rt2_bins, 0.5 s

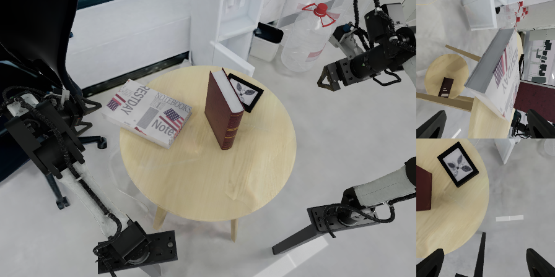R 318 -275 286, 40 12 -91, 26 -97 -2, 94. L 431 419 58, 40 -76 -52, 15 -50 85, 93. Camera -136 211 879, 46 -16 -87, -18 -98 8

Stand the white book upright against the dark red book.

0 128 128 128 128 128 128 0 135 136 107 116 131 124 0
